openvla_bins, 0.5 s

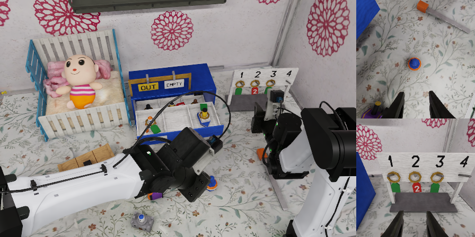R 265 -41 871, -5 -68 73, 100 -5 3, 33. L 52 153 697, 43 26 86, 65 57 -50, 36. Camera 745, 0 -66 -76

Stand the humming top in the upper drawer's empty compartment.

128 128 128 128 128 128 95 130 122 147 137 173 164 99
